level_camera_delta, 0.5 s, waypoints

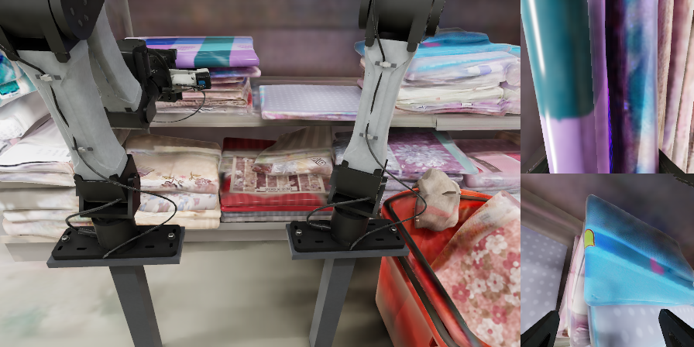R 366 156 874, 26 41 88, 78 -62 6, 92. L -195 204 772, 19 -9 98, 4 100 8, 65. Camera 319, 2 54 84, 100 -3 0

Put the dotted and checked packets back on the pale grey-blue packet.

R493511506498499503500 L500500500500500500499
